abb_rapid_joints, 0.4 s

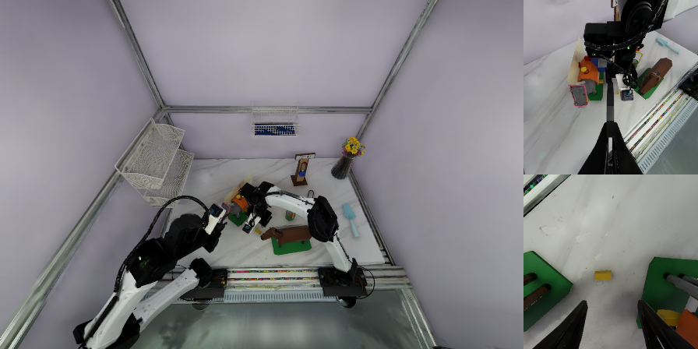R joints 55 127 110 -70 -10 -93, 235 73 79, -12 14 -98, 55 83 5, 64. L joints -41 31 60 -69 -2 -1, 128 203 281, 60 -47 -64, -62 -78 -1, 6. Camera -125 63 892, 63 -2 -77, -1 -100 1
T_ROB_R: MoveAbsJ [54.6,126.9,109.7,-69.7,-10.0,-92.6], vmax, fine, tool0;
T_ROB_R: g_MoveTo 63.6;
T_ROB_L: MoveAbsJ [-40.7,30.9,60.3,-69.1,-2.3,-1.4], vmax, fine, tool0;
T_ROB_L: g_MoveTo 5.5;

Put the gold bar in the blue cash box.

T_ROB_R: MoveAbsJ [55.1,127.5,106.6,-68.7,-10.2,-92.8], vmax, fine, tool0;
T_ROB_R: g_MoveTo 64.4;
T_ROB_L: g_MoveTo 0.0;
